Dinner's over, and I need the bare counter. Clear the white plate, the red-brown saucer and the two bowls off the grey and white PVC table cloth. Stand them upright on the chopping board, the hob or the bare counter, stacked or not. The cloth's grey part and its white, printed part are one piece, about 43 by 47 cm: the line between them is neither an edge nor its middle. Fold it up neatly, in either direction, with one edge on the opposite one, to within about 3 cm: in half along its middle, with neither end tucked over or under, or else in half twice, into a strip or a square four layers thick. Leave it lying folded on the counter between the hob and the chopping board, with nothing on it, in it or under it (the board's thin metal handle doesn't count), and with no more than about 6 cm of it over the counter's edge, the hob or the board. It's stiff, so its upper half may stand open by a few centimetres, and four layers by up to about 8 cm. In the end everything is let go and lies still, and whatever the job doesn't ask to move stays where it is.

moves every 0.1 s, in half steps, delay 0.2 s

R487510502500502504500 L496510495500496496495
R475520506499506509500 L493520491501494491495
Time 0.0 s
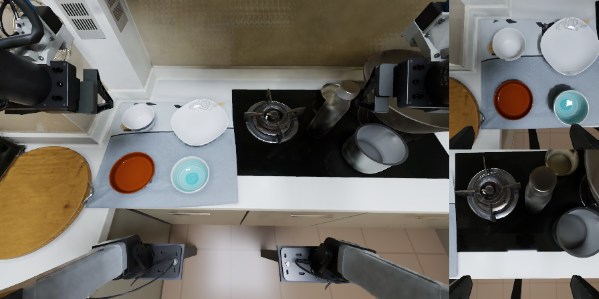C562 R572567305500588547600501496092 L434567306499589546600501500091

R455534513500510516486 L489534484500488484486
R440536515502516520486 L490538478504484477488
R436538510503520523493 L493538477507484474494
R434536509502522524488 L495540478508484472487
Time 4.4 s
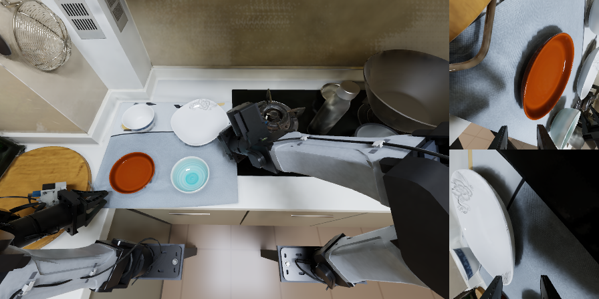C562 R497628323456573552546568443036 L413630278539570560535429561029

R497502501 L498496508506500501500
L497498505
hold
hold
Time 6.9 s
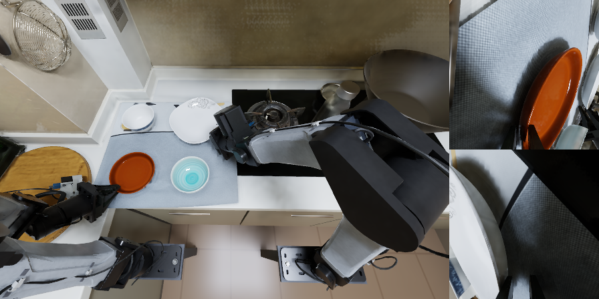C562 R489637330456573553546568443003 L416638287538568563534426558003

hold
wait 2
R500486500 L500490500
R500474500 L500478500
R499452502 L497456501
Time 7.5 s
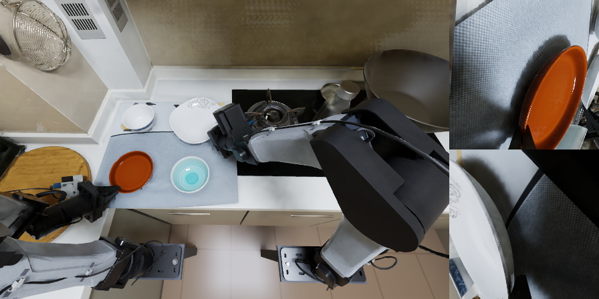C562 R489636330457573552546568443000 L416639287538568563534427559003

R497426505506500506500 L490438505503500507498
R495414509509500508500 L478434513505500510497
R494416510511500509500 L475440515507500511498
R495442509508500507500 L478460513507500509497
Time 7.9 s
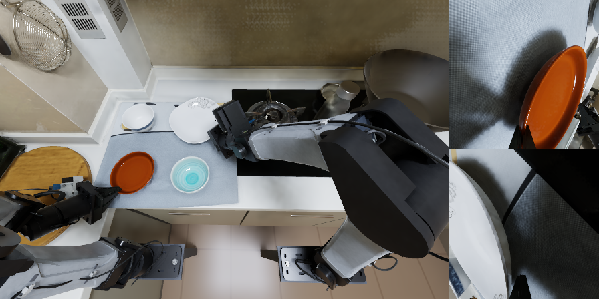C562 R489632330458576550548566441000 L418632285540569561532428561003

R496460507506500506500 L481474512507500509497
R498470503504500505500 L482480510507500509497
R499474502504500505500 L484480511507500509498
R498472503506500506500 L484480511507500509498
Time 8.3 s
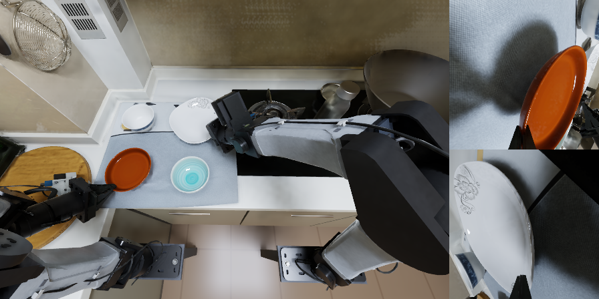C562 R489628330457575551547567442000 L418630285540569561532428561003

R498472503506500506500 L484480511508500507498
R498476503504500505500 L485484510506500506498
R499484502 L491490507
R499494502 L497492505
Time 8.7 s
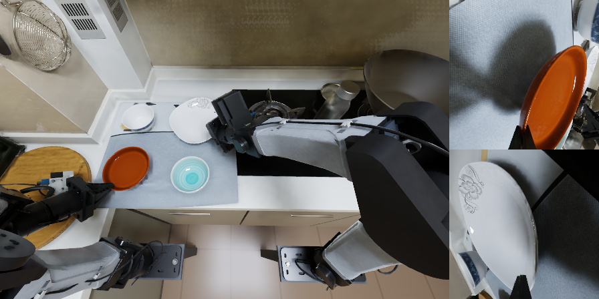C562 R489625331456573553546568443000 L416628286538569561534428560003

L500494504
L501496503
hold
hold
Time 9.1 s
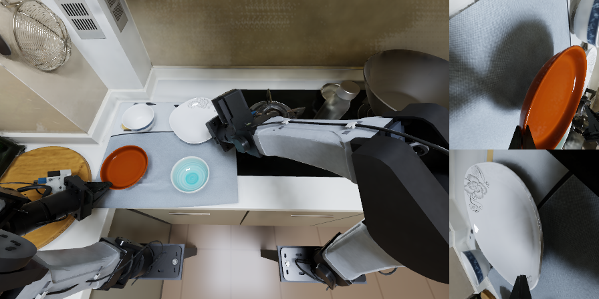C562 R488625331456573553546569444000 L415628286537569562535428559003

hold
hold
hold
R501504498502500501530
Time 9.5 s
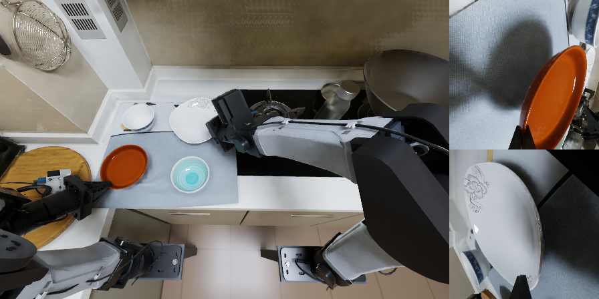C562 R488625331456573553546569444000 L416627287537569563535427559003

R503510495501500498530
R505522491501500498517
R511538486
R515554483496500495500
R518574478491500492500
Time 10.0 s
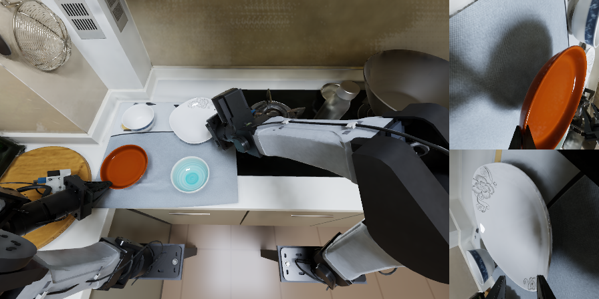C562 R487623332454568556543573447030 L416627287537569563535427559003

R512576484489500491500
R508584486487500490500
R507586488486500489500
R506576490487500490493
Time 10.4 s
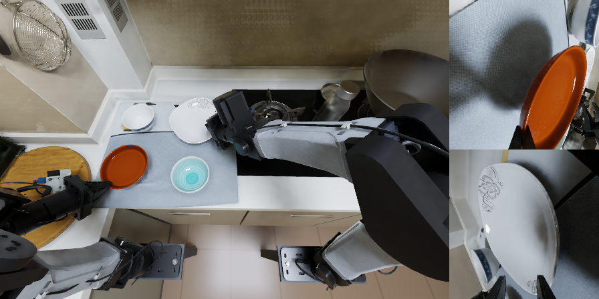C562 R487625333453568557543574448030 L416627287537569563535427559003

R504564493489500491493
R502556497492500493500
R499552497492500493500
R499554497492500493500
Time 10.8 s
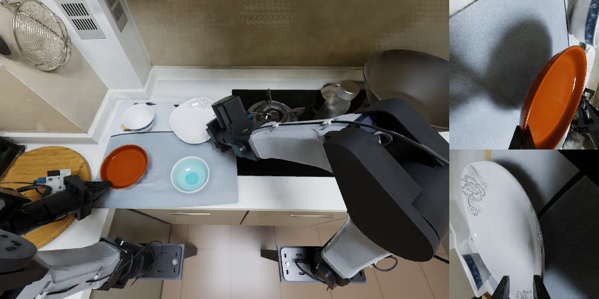C562 R486630334454569556544572447023 L416627287537569563535427559003

R503552495491500492492
R504550493491500492492
R505544491492500493491
R504540493492500493494
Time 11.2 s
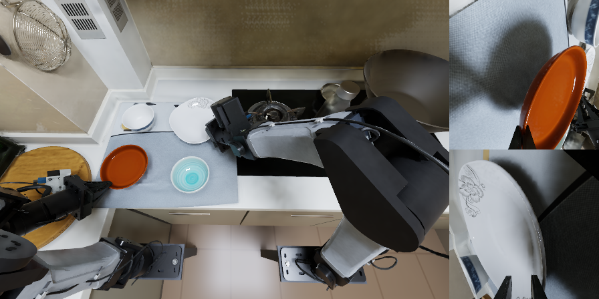C562 R486631334454569556544572446016 L416627287537569563535427559003

R505540491492500493500
R504540493492500493500
R504532493494500494500
R505530491494500494500
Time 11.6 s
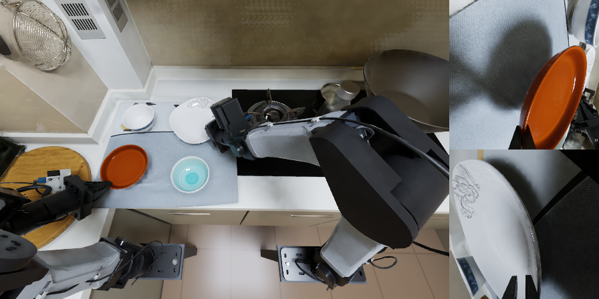C562 R486633335455570555544571446009 L416627287537569563535427559003

R506526490494500494492
R506522490495500497492
R505514491
R505512491
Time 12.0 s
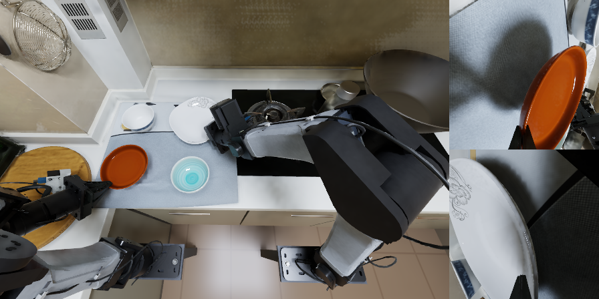C562 R486635335455571554545570445000 L416627287537569563535427559003

R505512491
R505512491
R505512491
R505510491
R505510491
R504508493
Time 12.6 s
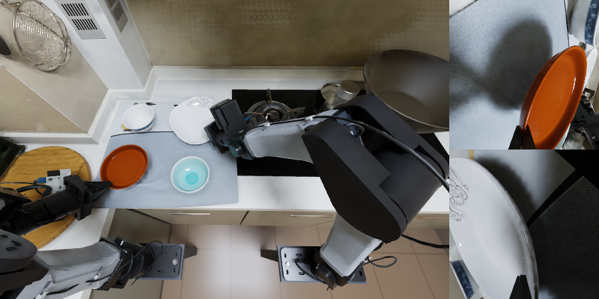C562 R486635334455571554545570445000 L416627287537569563535427559003

R502504497
hold
hold
hold
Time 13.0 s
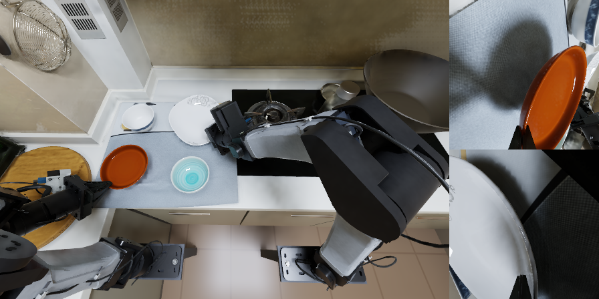C562 R486636334456572553545569444000 L416627287537569563535427559003

R500492500
R500486500
R502476497
R503462495
R505452491
R509446489
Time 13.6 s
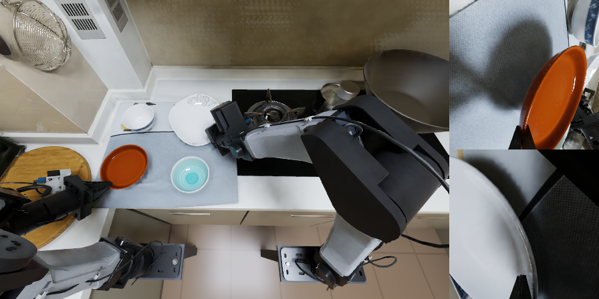C562 R487636333456573552546568443000 L416627287537569563535427559003

R509450489505500503524
R512456488505500503524
R512464488503500502515
R510472492
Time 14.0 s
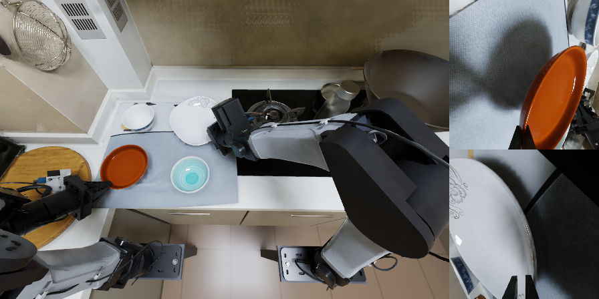C562 R488632331456573553546569443023 L416627287537569563535427559003

R502460501510500506512
R503456502512500507512
R503454502512498507506
R498450508512498507500
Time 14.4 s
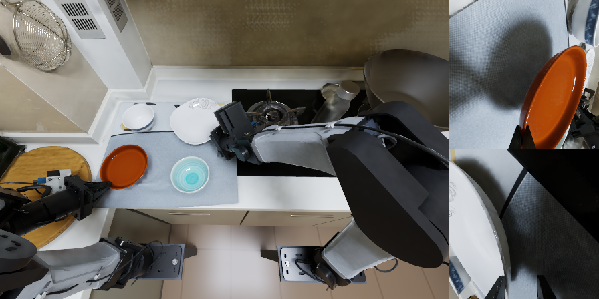C562 R491635326459576549548565440036 L416627287537569563535427559003

R496452511512500507500
R494452513512500507500
R494452513512498507500
R494452513512498507500
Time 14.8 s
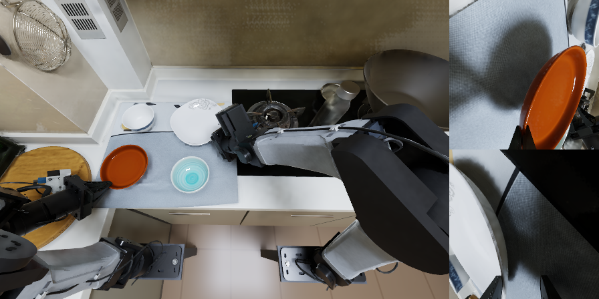C562 R492635326458576550548565440036 L416627287537569563535427559003

R494452513512500507500
R493456515512498507500
R494468513509500505500
R496482511505500503500
R495488509
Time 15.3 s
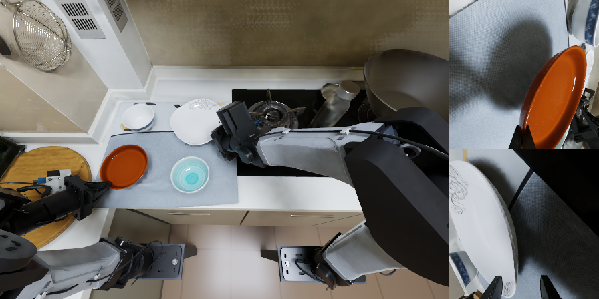C562 R491630326457574552547568443036 L416627287537569563535427559003

R495488509
R495488509
R495490509
R496490507
R496490507
R496492507
R495492504
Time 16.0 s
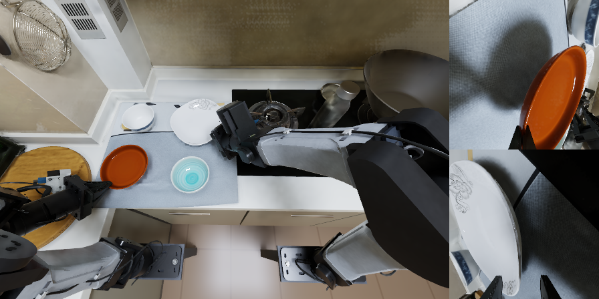C562 R491630327456573552546568443036 L416627287537569563535427559003

R496494502
hold
hold
hold
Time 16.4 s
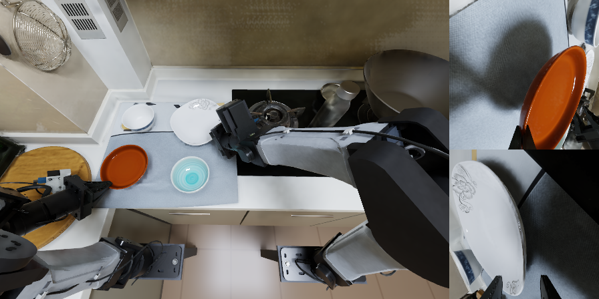C562 R491629327456573553546569444036 L416627287537569563535427559003

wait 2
R501508503
R503516507
R499522509
R498532508
R495542509495498497500
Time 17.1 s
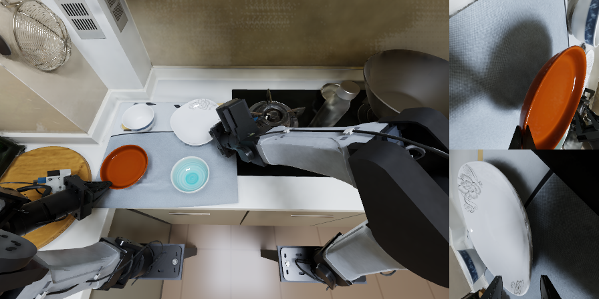C562 R490628329455570555545571446036 L416627287537569563535427559003

R495548509493500496500
R500544504493500496500
R500540504494500494500
R499540506493500496500
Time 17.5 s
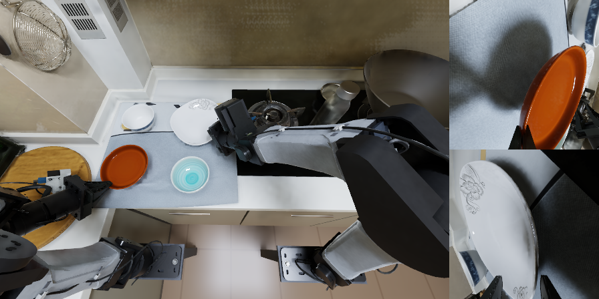C562 R489630330455570555545571446036 L416627287537569563535427559003

R497540505493500496500
R498540503493500496492
R498540503493500496492
R499538502493500496491
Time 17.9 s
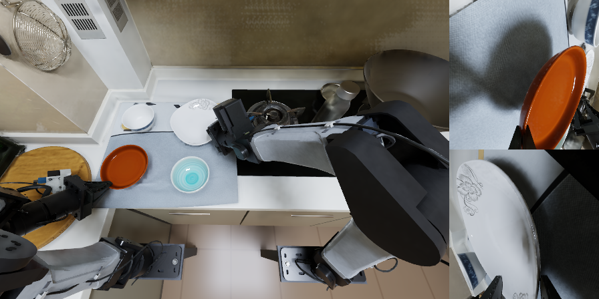C562 R488631332455570555545571446033 L416627287537569563535427559003

R499538502493500496494
R500532500495500497500
R500530500
R501528498
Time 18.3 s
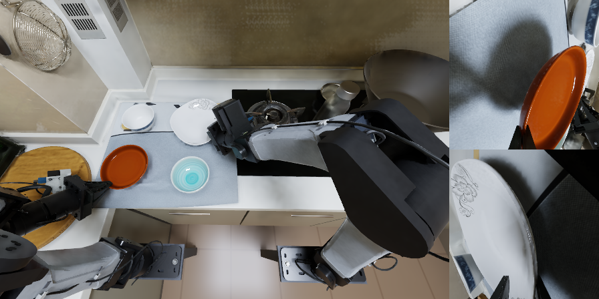C562 R487632332455571554545571445023 L416627287537569563535427559003

R501528498
R501528498
R501528498
R502526497495500497500
R502518497
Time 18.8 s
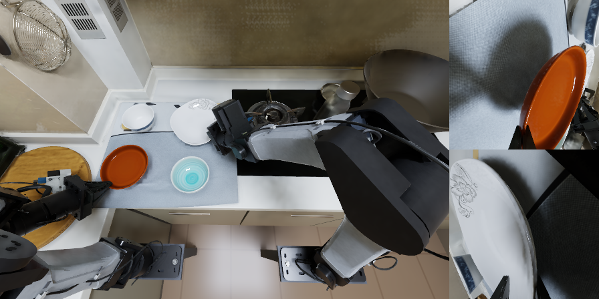C562 R487634332455571554545570445023 L416627287537569563535427559003

R501510498
hold
hold
hold
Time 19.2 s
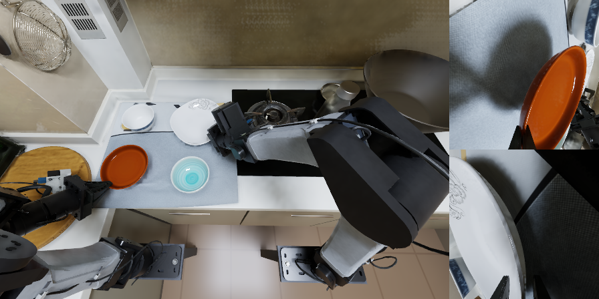C562 R487636332456572553546569444023 L416627287537569563535427559003

hold
R502500501500500500491
R502500501500500500491
hold
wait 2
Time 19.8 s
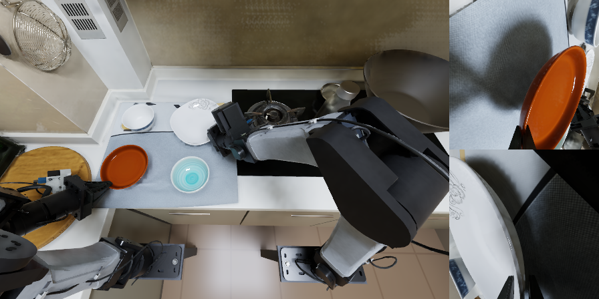C562 R487636332456572553546569444015 L416627287537569563535427559003

hold
R500500500500500500495
R500500500500500500495
hold
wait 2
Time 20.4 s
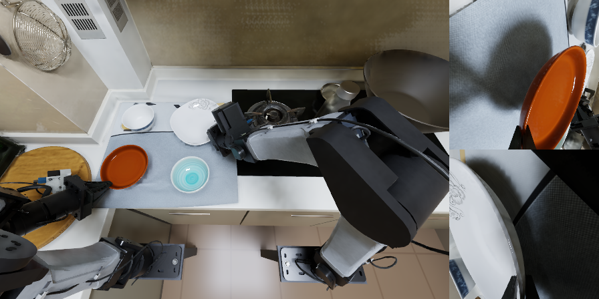C562 R487636332456572553546569444009 L416628287537569563535427559003

hold
R500500500500500500491
R500500500500500500491
hold
hold
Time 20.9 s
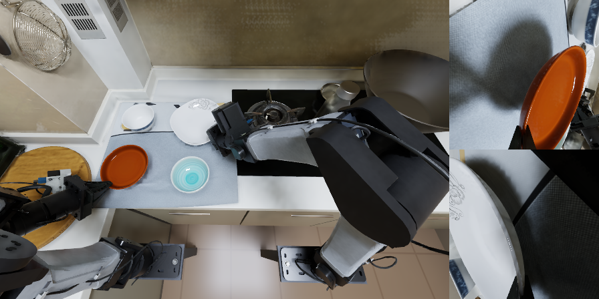C562 R487636332456572553546569444003 L416628286537569563535427559003

hold
R500488500
R500476500
R500454500
R500432500
R500424500
R495420504509500505498
